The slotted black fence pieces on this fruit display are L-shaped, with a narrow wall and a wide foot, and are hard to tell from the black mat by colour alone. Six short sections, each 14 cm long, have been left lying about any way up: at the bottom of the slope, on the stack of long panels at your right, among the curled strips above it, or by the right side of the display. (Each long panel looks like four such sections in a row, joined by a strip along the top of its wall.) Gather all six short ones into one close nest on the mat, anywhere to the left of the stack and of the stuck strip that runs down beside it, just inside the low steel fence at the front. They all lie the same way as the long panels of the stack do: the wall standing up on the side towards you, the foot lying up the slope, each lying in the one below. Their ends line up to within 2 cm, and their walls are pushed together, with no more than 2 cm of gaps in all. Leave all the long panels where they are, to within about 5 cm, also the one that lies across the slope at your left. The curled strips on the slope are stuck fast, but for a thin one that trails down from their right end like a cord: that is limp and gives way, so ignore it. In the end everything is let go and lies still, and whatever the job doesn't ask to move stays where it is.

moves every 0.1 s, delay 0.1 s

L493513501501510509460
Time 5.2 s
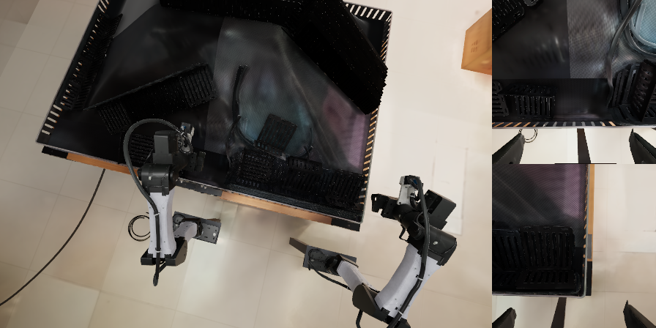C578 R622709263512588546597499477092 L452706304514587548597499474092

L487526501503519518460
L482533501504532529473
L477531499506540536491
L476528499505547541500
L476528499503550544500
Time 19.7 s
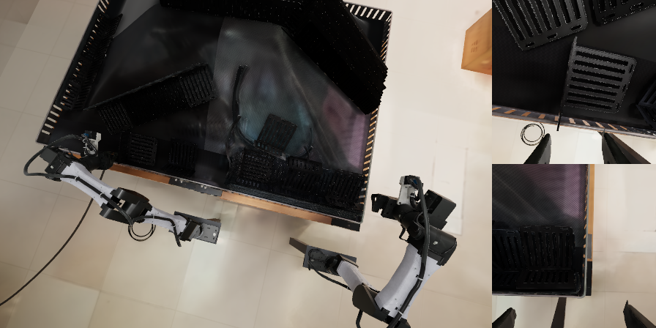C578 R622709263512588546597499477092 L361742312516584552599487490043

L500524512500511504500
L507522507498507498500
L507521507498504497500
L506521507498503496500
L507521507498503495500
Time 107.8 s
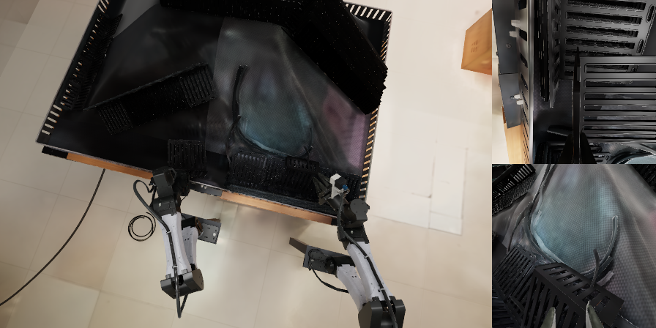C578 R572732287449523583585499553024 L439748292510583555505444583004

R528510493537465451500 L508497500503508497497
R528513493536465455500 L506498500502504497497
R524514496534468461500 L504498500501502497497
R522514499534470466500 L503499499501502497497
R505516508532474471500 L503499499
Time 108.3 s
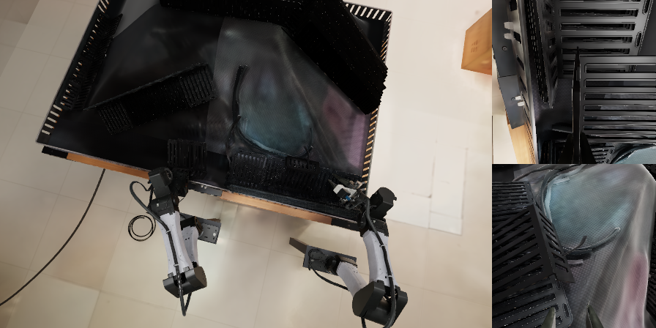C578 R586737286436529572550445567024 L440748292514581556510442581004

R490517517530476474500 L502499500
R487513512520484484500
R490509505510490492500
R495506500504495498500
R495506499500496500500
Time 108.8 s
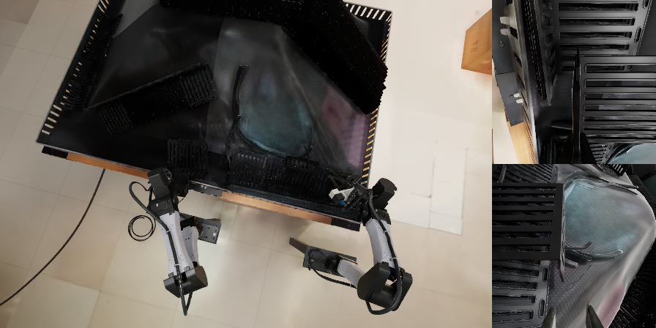C578 R587740291430527566517416552024 L441747292517581557510442581004

R495507499498497502500
R495507499497497502500
R496506499497498502500
R498503499
hold
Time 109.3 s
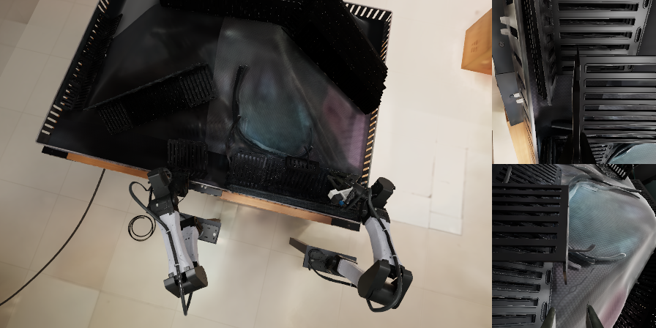C578 R585742291428527564516417553024 L441747292517581557509442581004

hold
hold
L489504502
L478508505499499501497
L468513508
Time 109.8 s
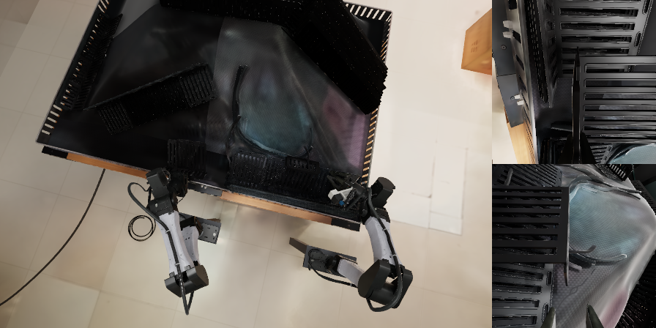C578 R585742290428527564516417554024 L439748291516581556508442581004

L464514512501502503497
L467515515502503503497
L473517516503505503497
L484519515502505501497
L492521513502504501497
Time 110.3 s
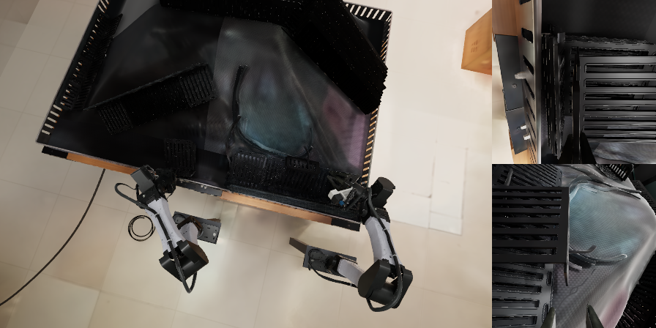C578 R585742290428527563516417554024 L424756296513582555506444582004

L499519511501503500497
L502516509
L504509507
L505505504
L504502504
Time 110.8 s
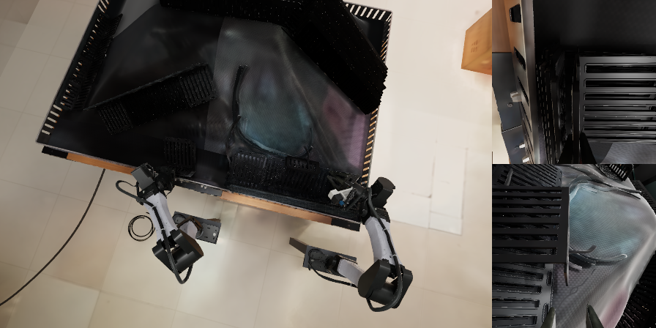C578 R585742290428527563516417554024 L422762299513582556509443582004

L503502504
L503502504
L503502504
L503502502
L502501501
hold
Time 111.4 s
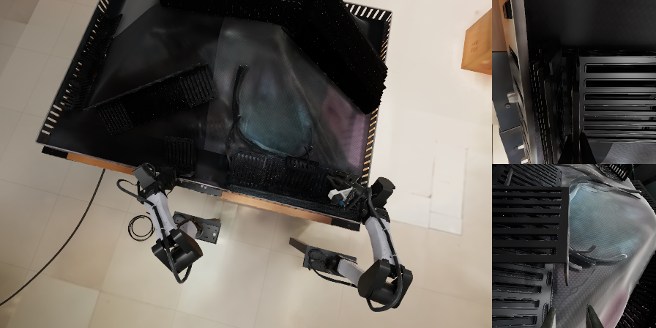C578 R585742290428527563516417554024 L423762300514582556509443582004

L501500501500500499514
L500500500500500500507
hold
hold
hold
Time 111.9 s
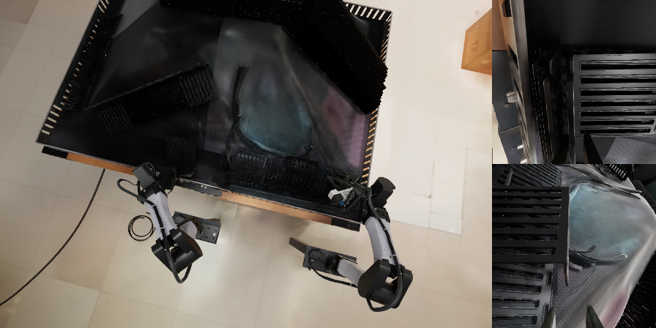C578 R585742290428527563516417554024 L423763300514582556509443582011

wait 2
L498490493
L497480487
L493465480
L486453477504500503500
L486462487505501505500
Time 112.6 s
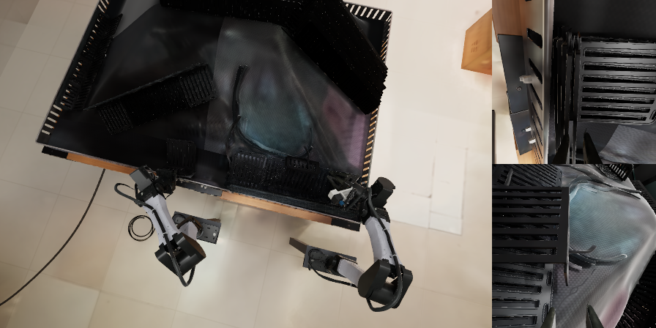C578 R585742290428527563516417554024 L424757292517584552504447585011

L489474499506503506500
L494486502504503504500
L495490500503502503500
L495490501502501503500
L495491501502500502500
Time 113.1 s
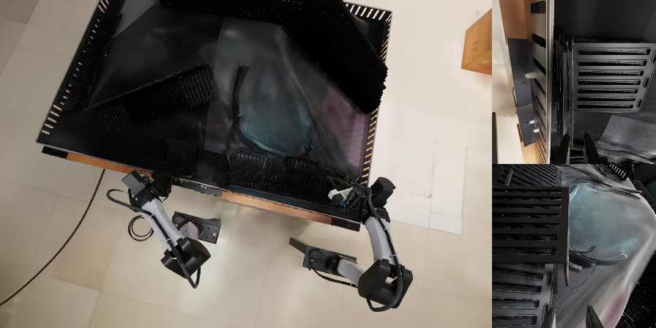C578 R585742290428527563516417554024 L422752291516582555508444582011

L496492501
L497495500
L499497500
L499498500
hold
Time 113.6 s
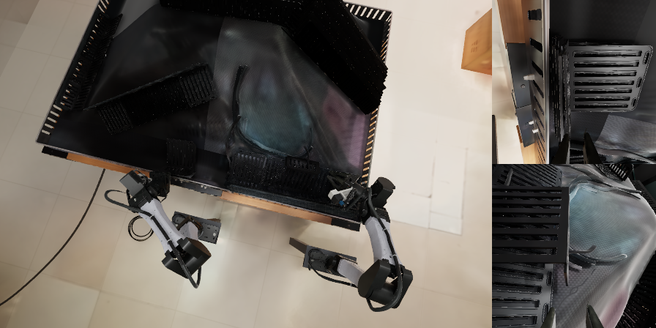C578 R585742290428527563516417554024 L421751292515582556509443581011

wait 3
R489506507501498503500
R478511514502496505500
R468518516498496507500
R465523513492498507500
R473522509490500505500
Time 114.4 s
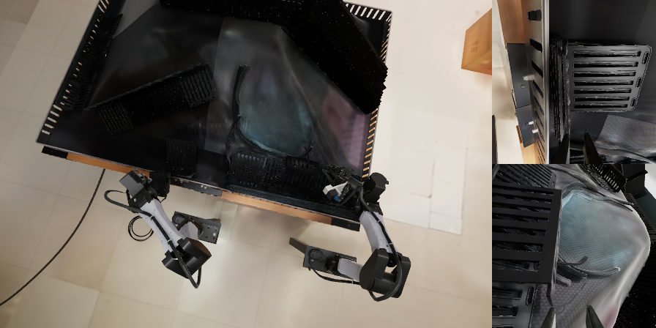C578 R579741298424520562514412545024 L421750292514581556509442581011

R478521506489501504500
R485517500491500503500
R489517495492500503500
R492516493493499502476
R492516493493499502476
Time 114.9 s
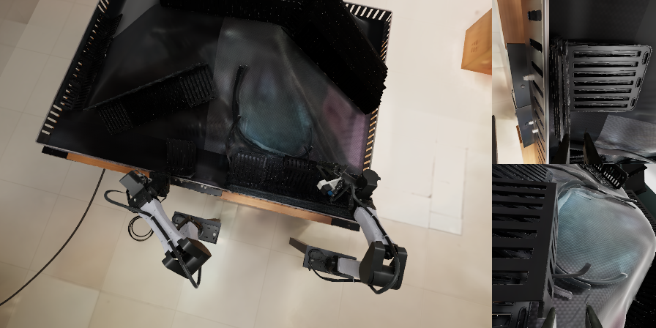C578 R575743301425520563517414548015 L421750292514581556509442581011

R494513493494499502495
R496510493495500501500
R496510493495500501500
R496509494496500501500
R498508495497500501500
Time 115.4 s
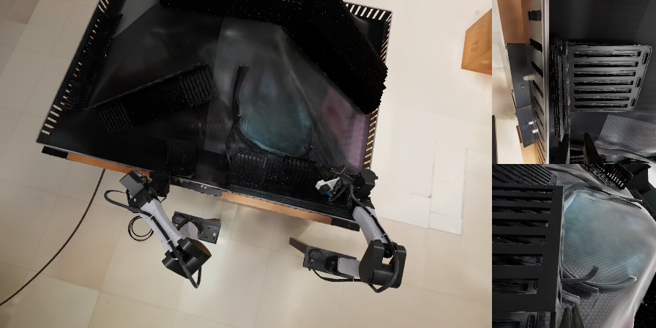C578 R573745301424522561517416551000 L421750292514581556509442581011

R498507495
R498507495
R498507496
R498507496
R498507496
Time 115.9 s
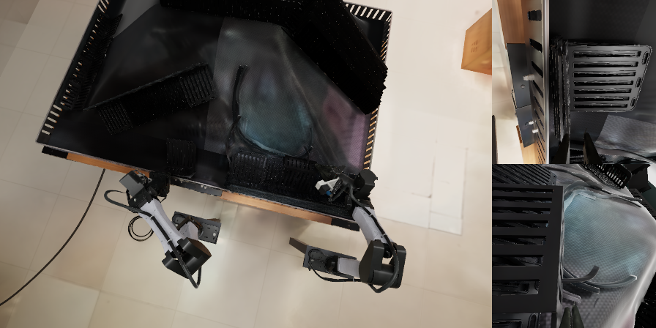C578 R574745300424521562518416551000 L421750292514581556509442581011

R498506496
R498506496
R498506496
R498505496
R498506497
R498506497
R498505496
R498505496
R498505497
R498505497
R501501498
R504496500497498501500
R508493496497498501500
R512489491
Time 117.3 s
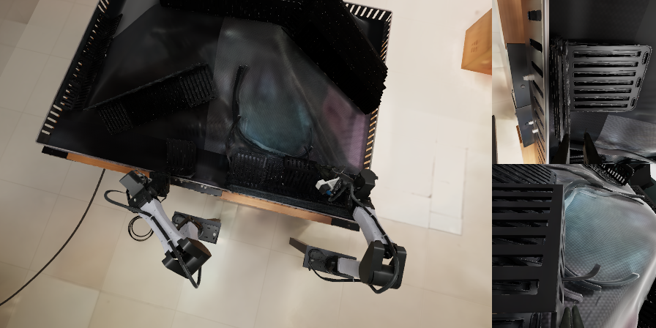C578 R574745300425524562519418554000 L421750292514581556509442581011

R513485486503497500500
R511482484505496500500
R505486486506495500500
R501490489507495500500
R498495490506495500530
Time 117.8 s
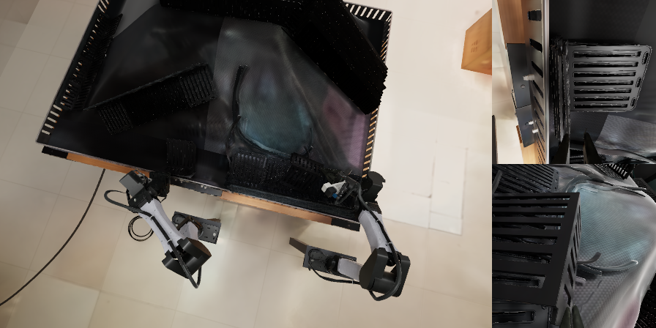C578 R579745296426526562520420557000 L421750292514581556509442581011

R496499489505495501530
R493503489502495502518
R490511488498494503500
R491511488496494503500
R491511488496494503500
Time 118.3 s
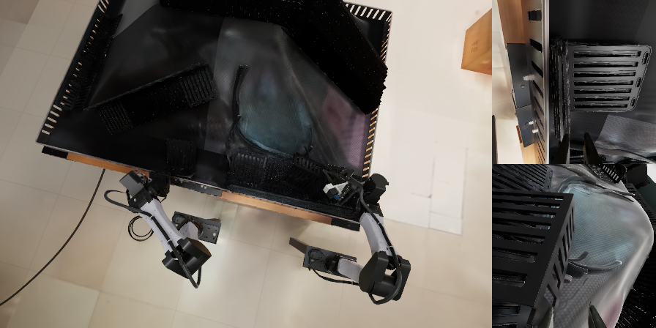C578 R581741297428523565518415550028 L421750292514581556509442581011

R490511489496494503500
R490511489496494503500
R490511489496494503500
R490511489496494503500
R490511489496494503500
R490511489496494503500
R490511489496494503500
R490511489496494503500
R490511489496494503500
R491507491496494503500
R492503494496494503500
R493500496496494503500
R493496498498494503500
R494493501499494502500
